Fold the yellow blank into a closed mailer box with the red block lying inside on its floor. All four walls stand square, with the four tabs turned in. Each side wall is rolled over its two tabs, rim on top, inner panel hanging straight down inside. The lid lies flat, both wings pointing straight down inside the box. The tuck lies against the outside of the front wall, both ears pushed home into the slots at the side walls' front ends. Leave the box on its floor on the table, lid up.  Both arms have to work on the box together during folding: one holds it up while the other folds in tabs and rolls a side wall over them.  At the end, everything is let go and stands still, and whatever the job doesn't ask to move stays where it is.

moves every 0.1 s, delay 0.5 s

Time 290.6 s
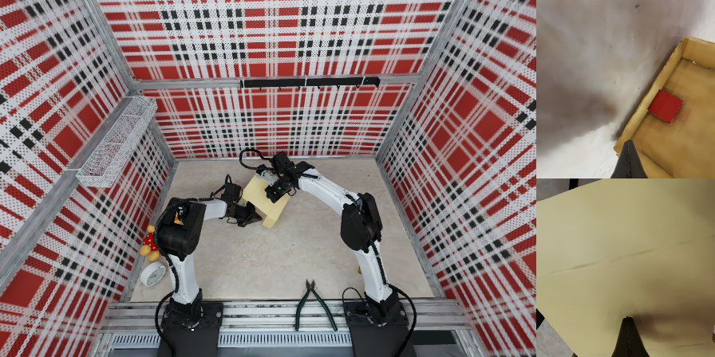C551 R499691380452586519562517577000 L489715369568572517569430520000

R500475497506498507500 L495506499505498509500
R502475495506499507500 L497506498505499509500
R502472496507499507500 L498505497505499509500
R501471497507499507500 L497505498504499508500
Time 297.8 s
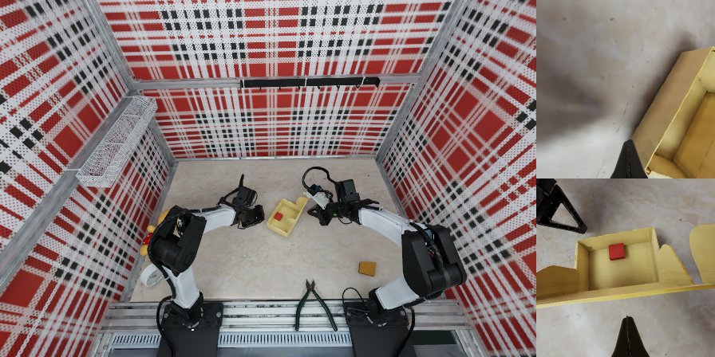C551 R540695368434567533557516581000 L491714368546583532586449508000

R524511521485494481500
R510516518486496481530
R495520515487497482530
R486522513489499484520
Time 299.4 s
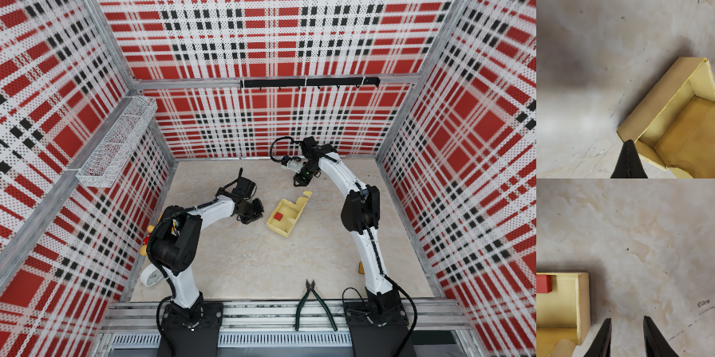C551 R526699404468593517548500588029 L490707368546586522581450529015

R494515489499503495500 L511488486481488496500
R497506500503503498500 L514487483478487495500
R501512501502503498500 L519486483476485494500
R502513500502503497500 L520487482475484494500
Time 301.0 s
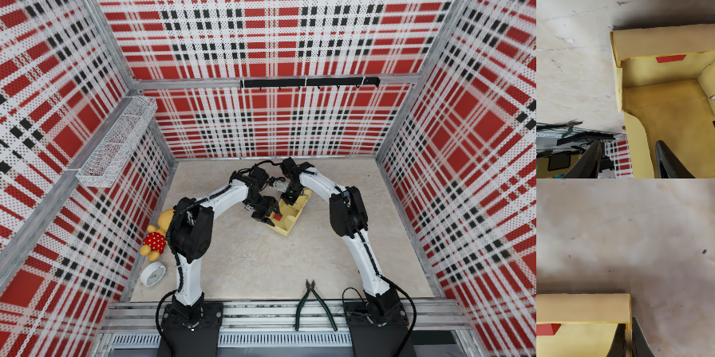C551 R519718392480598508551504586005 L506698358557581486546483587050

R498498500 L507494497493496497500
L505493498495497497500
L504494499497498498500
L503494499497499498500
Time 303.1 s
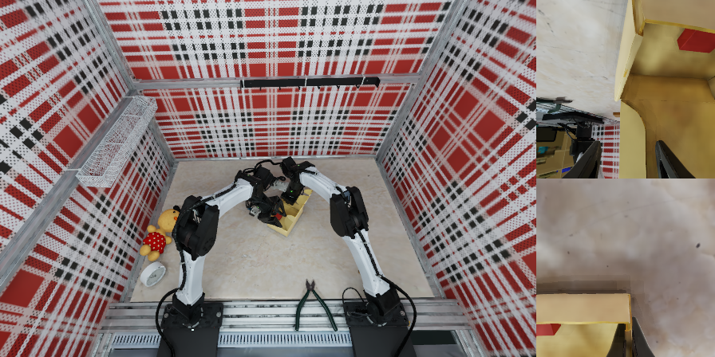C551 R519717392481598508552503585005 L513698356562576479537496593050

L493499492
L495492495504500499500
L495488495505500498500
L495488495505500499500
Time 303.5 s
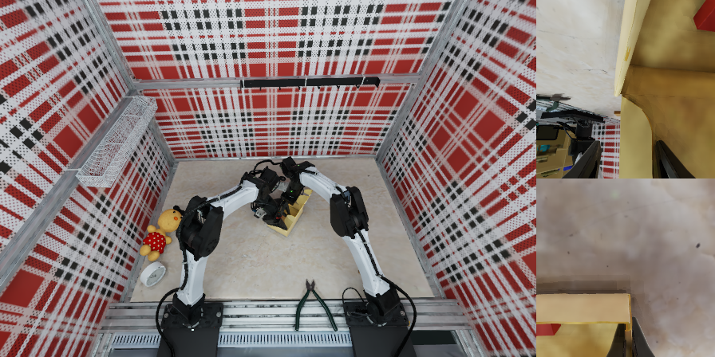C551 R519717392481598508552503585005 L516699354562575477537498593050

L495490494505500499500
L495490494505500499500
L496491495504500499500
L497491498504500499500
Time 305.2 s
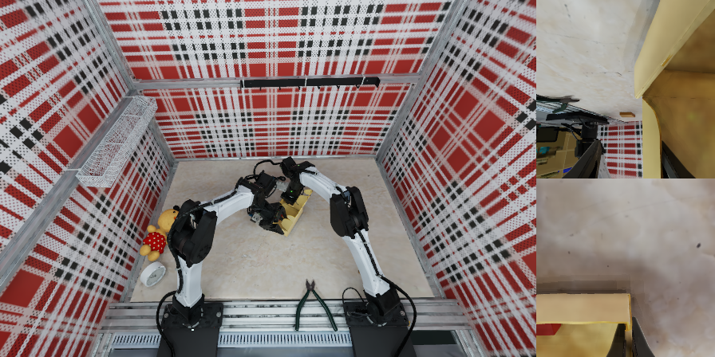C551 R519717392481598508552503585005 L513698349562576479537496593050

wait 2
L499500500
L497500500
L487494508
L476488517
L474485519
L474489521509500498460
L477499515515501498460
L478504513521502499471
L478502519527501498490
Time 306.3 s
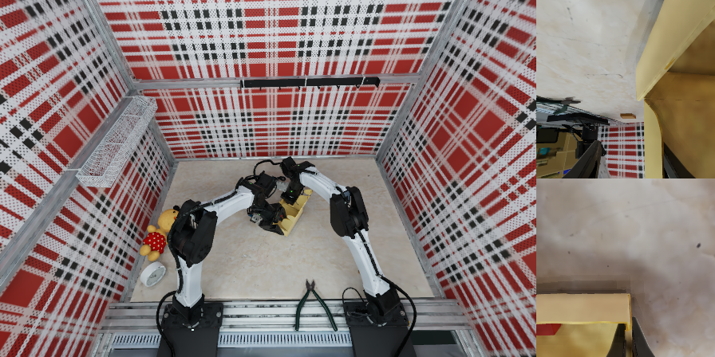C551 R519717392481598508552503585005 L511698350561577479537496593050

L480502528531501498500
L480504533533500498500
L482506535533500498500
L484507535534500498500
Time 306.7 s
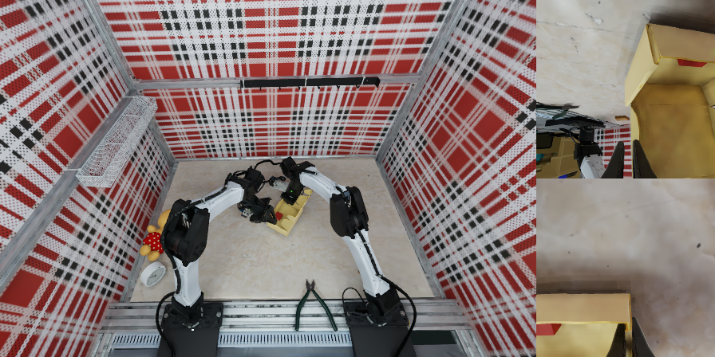C551 R519717392481598508552503585005 L502698354561578486535490593000

L486508536535500498500
L488507537536500497500
L494506536535500497500
L499504534533500497500
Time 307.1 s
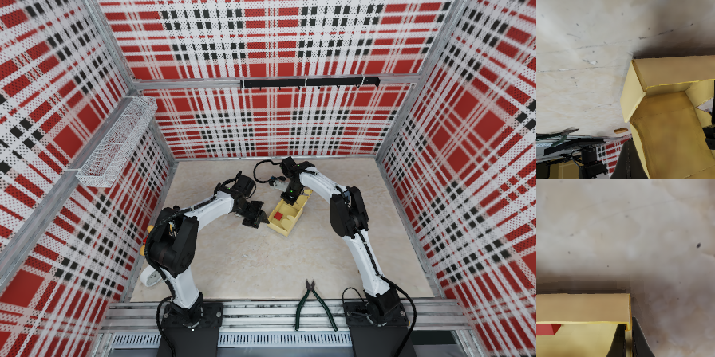C551 R519717392481598508552503585005 L495702357562579506534467588000

L503499532531500497500
L505498529527499498500
L506499525523499498500
L507501520519500499500
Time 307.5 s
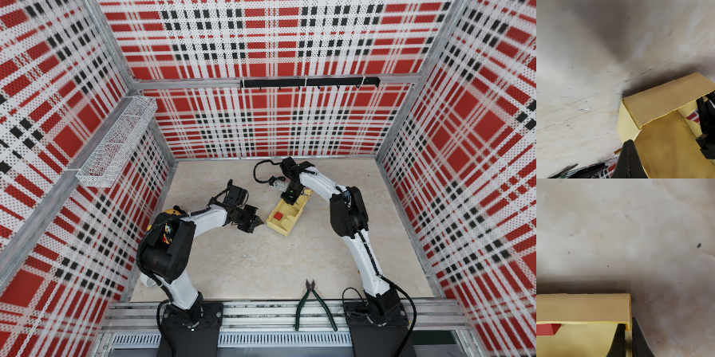C551 R519717392481598508552503585005 L490710361562575525533447578000

L506503516516500499500
L506503514515500500500
L505503513515500500500
L505502512513501500500
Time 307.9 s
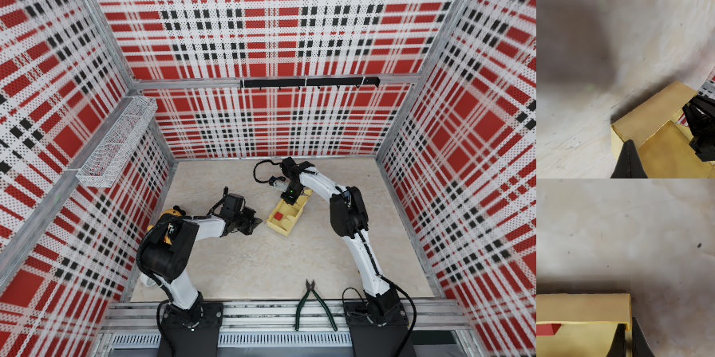C551 R519717392481598508552503585005 L490712366562566541531430565000

L503499511511501500500
L503497511508501500500
L502497509507501500500
L502499507505501500500
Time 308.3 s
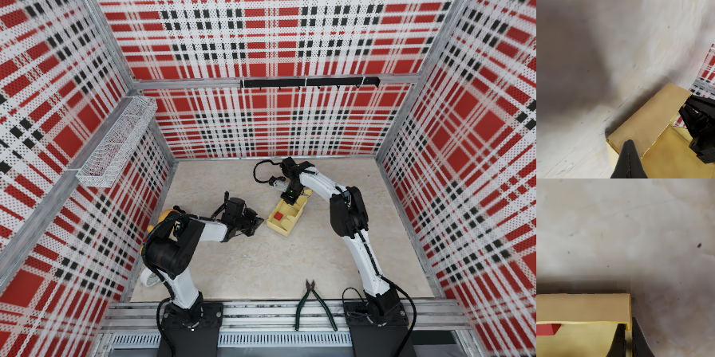C551 R519717392481598508552503585005 L491714367563561547531424558000

L502500507505501501500
L501501506504501501500
L501501505504500501500
L501498504
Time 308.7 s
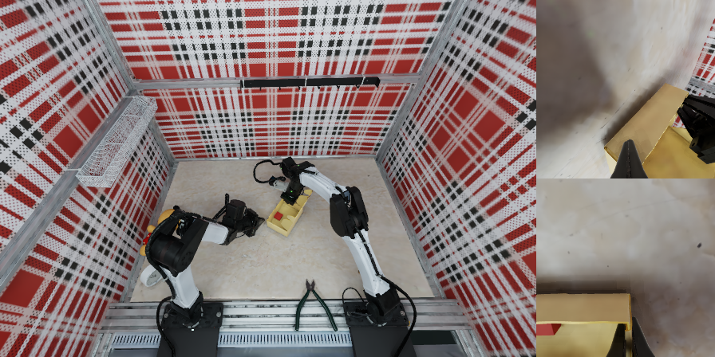C551 R519717392481598508552503585005 L491714368563559550530421554000

L501497503
hold
hold
hold
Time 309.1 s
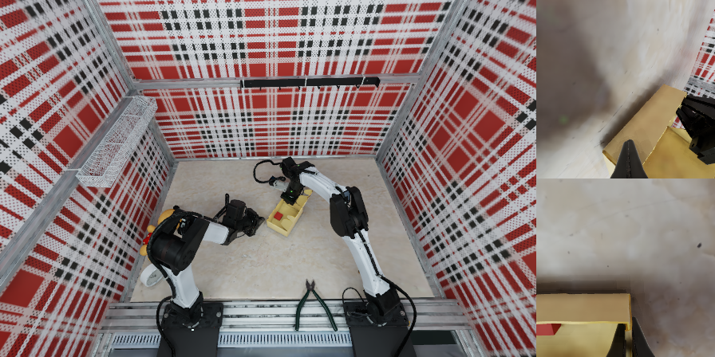C551 R519717392481598508552503585005 L492715369563558551531420552000

hold
R500503500
R500506500501500499495
R500506499
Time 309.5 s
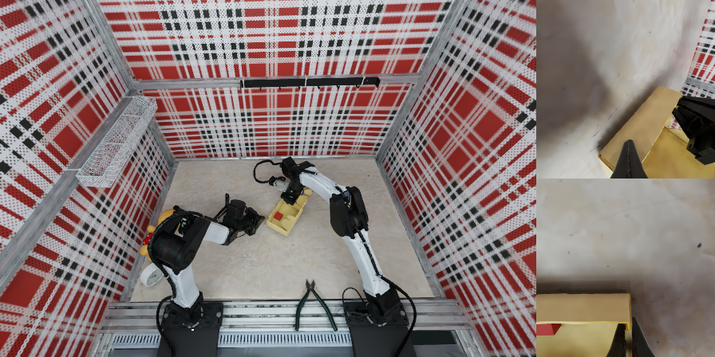C551 R519717392481598508552503585005 L492714370563556553531419550000

R501506498
R502506497500499499521
R502505497500499499521
R502504497500500499516
R501503497
R501501498
R501498499
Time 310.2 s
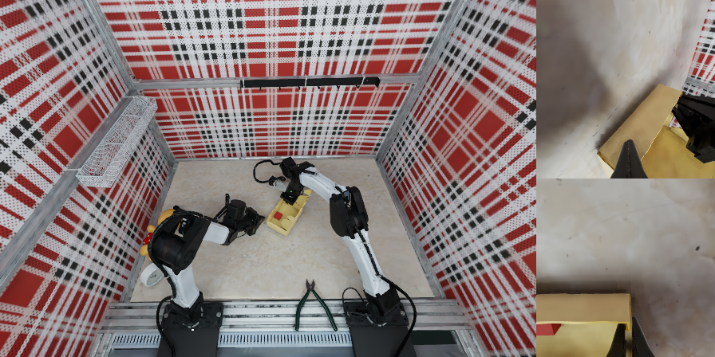C551 R519718393481598509552503585010 L492714370563556553531419550000

R500496500
R501496501
R501486501
R501478501
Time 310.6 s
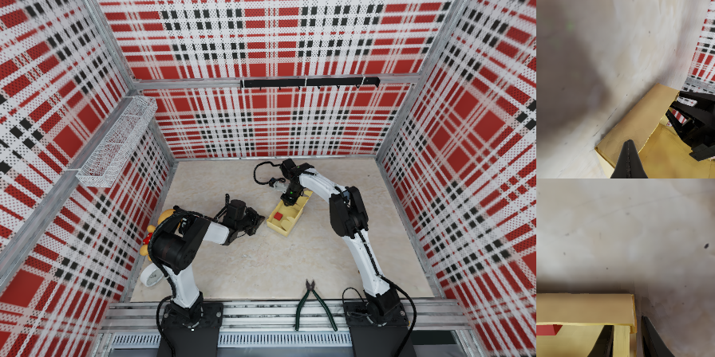C551 R519720392481598508552503585025 L492714370563556553531419550000

R501470501
R501462502
R508457510503500503500
R515455517503500505500
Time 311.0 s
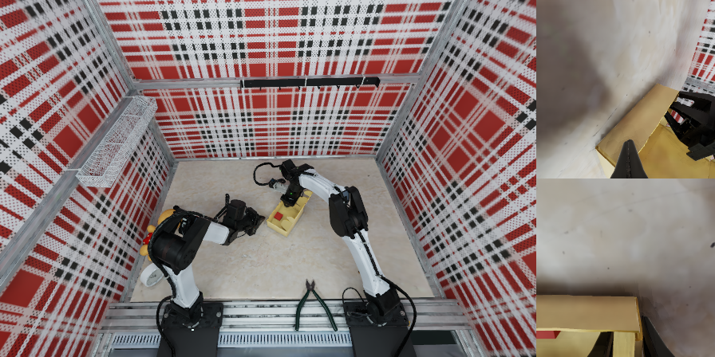C551 R519720391482598508552503585025 L492714370563556553531419550000

R514464515502500505500
R522472520501500506500
R526482522500499506500
R521488518499498505500
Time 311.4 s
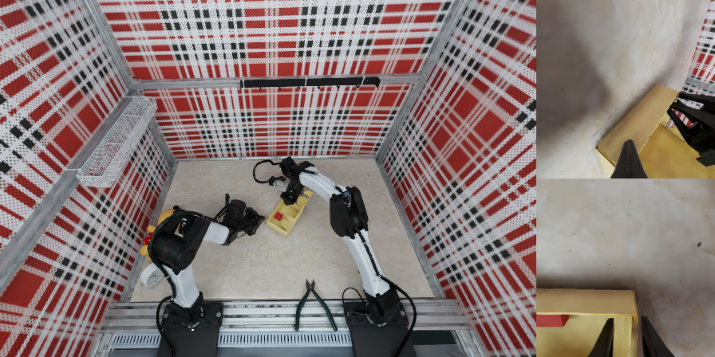C551 R519714392482598509552502585025 L492714370563557553531419550000

R526495506498498507474
R531502491496498509474
R534498484496498511491
R533477489504499515500 L502500499
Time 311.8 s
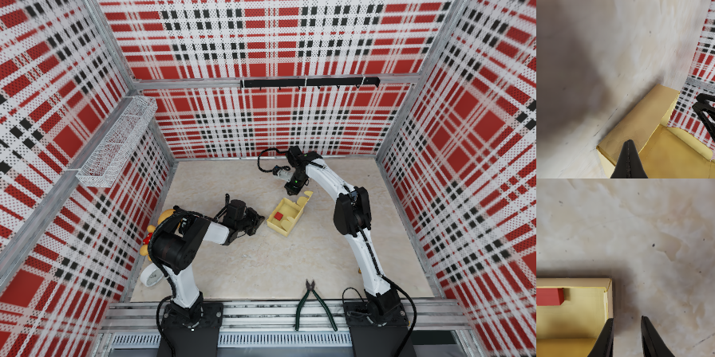C551 R524702399477596514553500585025 L492714370563557553531419550000

R529464494510499518500 L504501497
R525467491510498517500 L505501496
R521474487509497517500 L505500497
R520481481507497516500 L505499498
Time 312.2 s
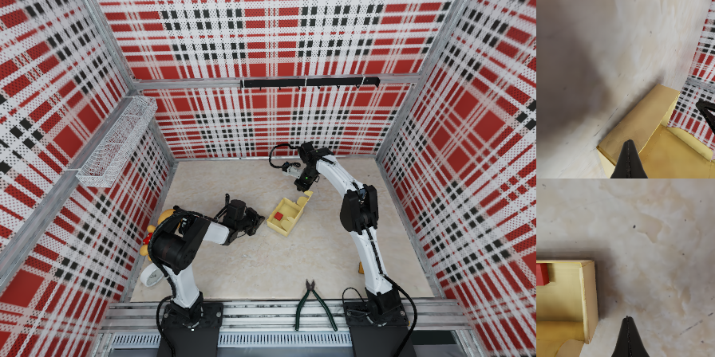C551 R536706397473596507554509584000 L492714370563557553531419550000

R519485477505497516500 L505498499
R503486474507498515500 L504498500
R488488471508498514500 L502496502
R481489475508498512500 L501496504
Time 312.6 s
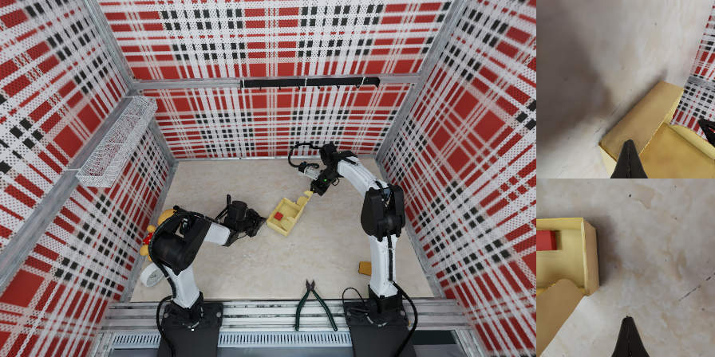C551 R547698392461591513555511583000 L493715368563558552531420551000

R475489477508499512500 L500496504
R474490477508501512500 L500496504
R478492478506501511500 L501496504
R476490479506502512500 L500496503
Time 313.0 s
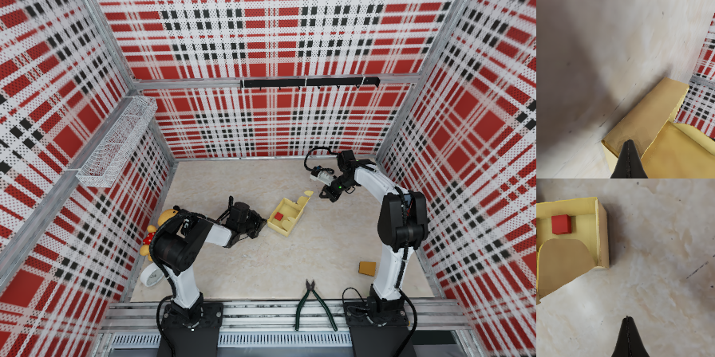C551 R553697381452586515554516583000 L495716367563558551532420552000

R476489483506502512500 L500497503
R476491481505502511500 L500498502
R481490491504501509500
R483489495504501508500
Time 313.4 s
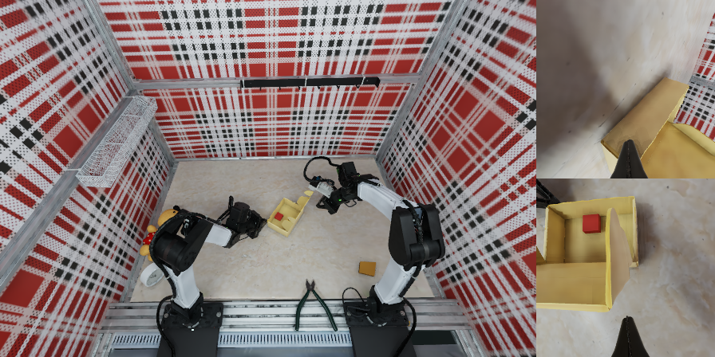C551 R547697370446582518552516584000 L495715367563558552531420551000

R485491496503502508500
R485493491502501507500
R486492492502501507500
R487491496502501507500
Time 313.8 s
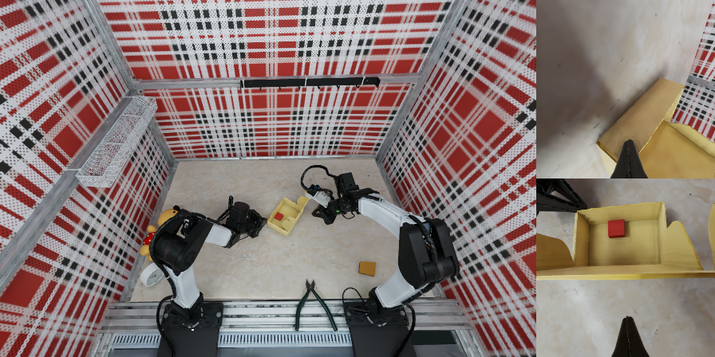C551 R541697362441577522551516584000 L495715368563557553531419550000

R489492497502501506500
R489493497502500506500
R489493496502500506500
R490493496502500505500
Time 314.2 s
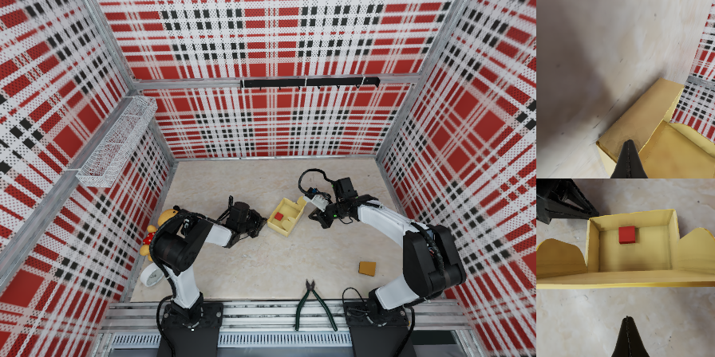C551 R538696359438575524552516584000 L495715368563557553531419550000

R492492498502500505500
R494493501502500504500
R496493502501500504500
R496494502501500503500
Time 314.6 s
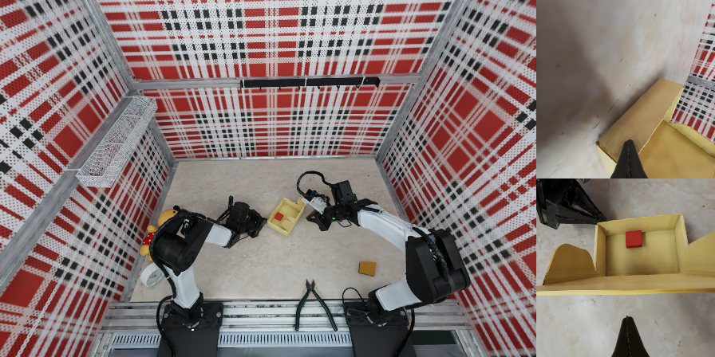C551 R535696357436573525552517584000 L495715368563557553531419550000

R496495502501500503500
R496495502501500503500
R496495501501499503500
R497496500
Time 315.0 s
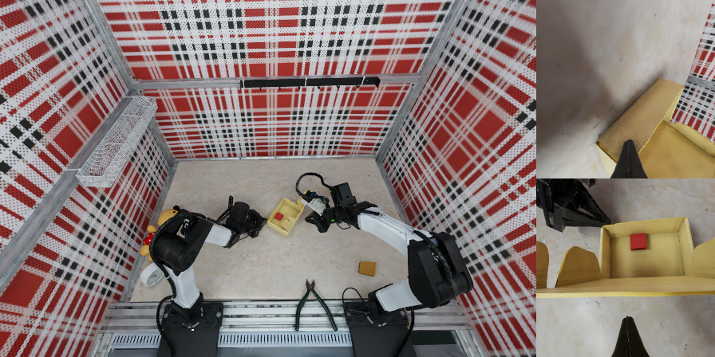C551 R534695356435572526552517584000 L495715368563557553531419550000

R498497500
hold
hold
hold
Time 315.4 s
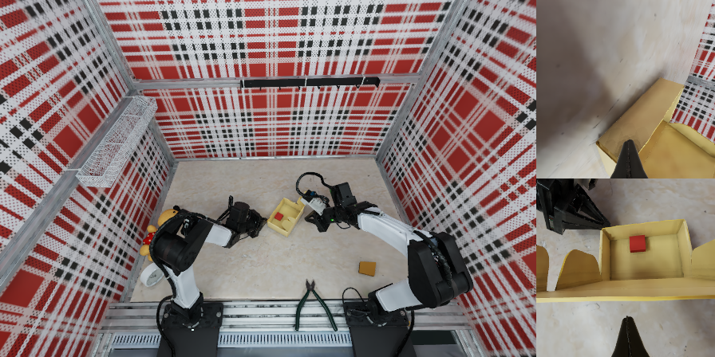C551 R534695357435571526552517584000 L495715368563557553531419550000

hold
R493498504500502500500 L503498502
R485496507 L505497504
R482495510500503498500 L505497504
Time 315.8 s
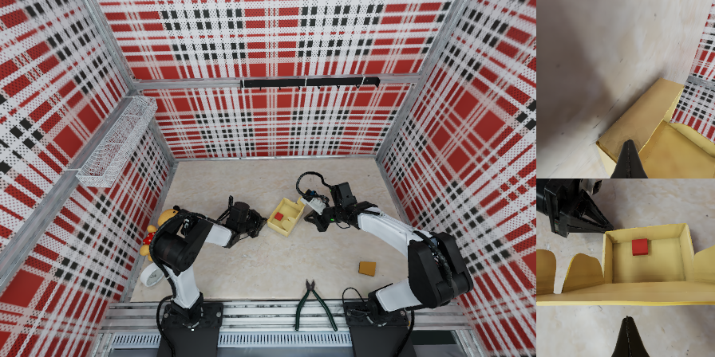C551 R533694356433570526551518584000 L495715368563557553531419550000

R484495515500503497500 L504499502
R487499519498503494500 L502503499
R488502518496503492500 L502504498
R487506516494502490500 L502503498
R487508513494501489500 L502503498
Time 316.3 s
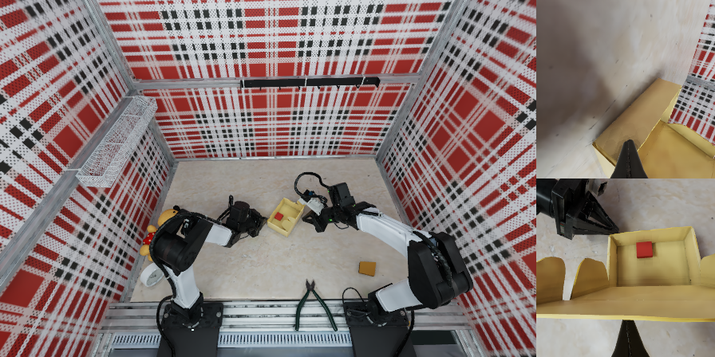C551 R529693356432569525550519585000 L495713369563556554530418549000

R493510509494502491500 L502503498
R495512507494502491500 L501503498
R497512507494502491500 L501503498
R495511509495501491500 L500503499
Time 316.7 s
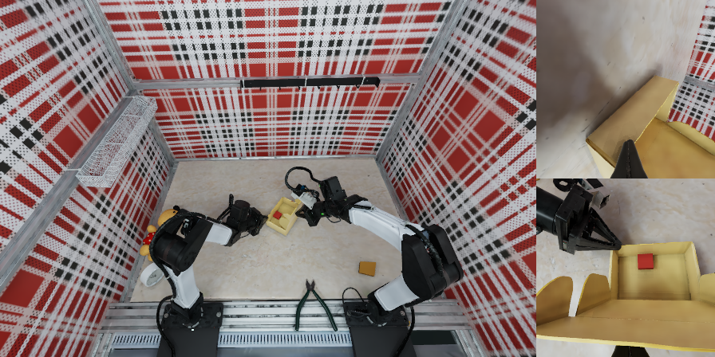C551 R523690361434571525551517584000 L495713369563556554530418549000

R497511507496501492500 L500503499
R498512505496501493500 L500503499
R498512505496501493500 L499502499
R497513506496501493500 L499502499
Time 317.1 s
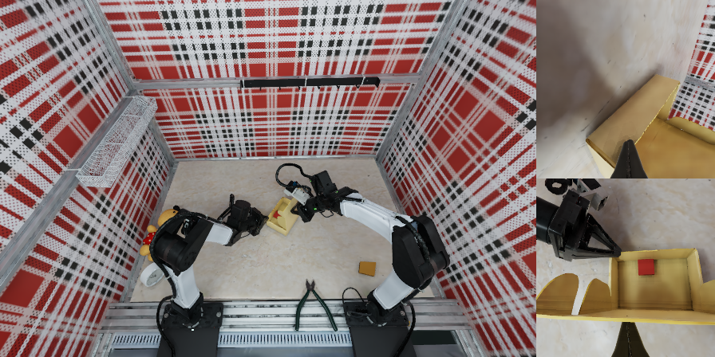C551 R520691363438576521551518584000 L496713369563556554530419550000

R496513506496501492500 L499502499
R498512505497501493500 L499502499
R501511504497502494500 L499502499
R503510502498502495500 L499502499
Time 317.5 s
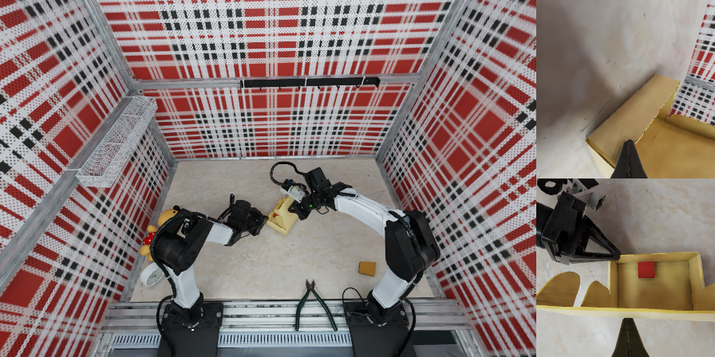C551 R517691365441578519551518584000 L496713369563556553531419550000

R503510503498502496500 L499502499
R503509503498502496500 L499502499
R502509503498501496500 L499502499
R502508502498501496500 L499502499
